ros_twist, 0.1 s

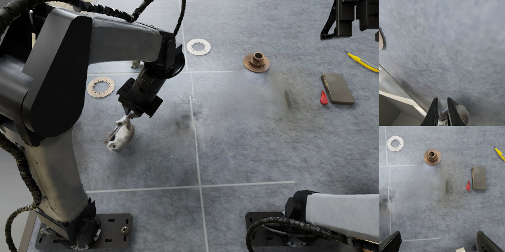R 276 -281 311, 47 -1 -88, -3 -100 0, 93. L 289 158 45, -2 47 -88, -43 -80 -42, 13. Camera -43 9 554, 50 -2 -87, -1 -100 1

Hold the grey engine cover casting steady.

right_twist: {linear: {x: -0.001, y: 0.115, z: -0.068}, angular: {x: 0.21, y: 0.18, z: 0.42}}
right_gripper: {position: 0.093}
left_twist: {linear: {x: -0.049, y: -0.036, z: 0.008}, angular: {x: 0.08, y: 0.00, z: -0.65}}
left_gripper: {position: 0.000}
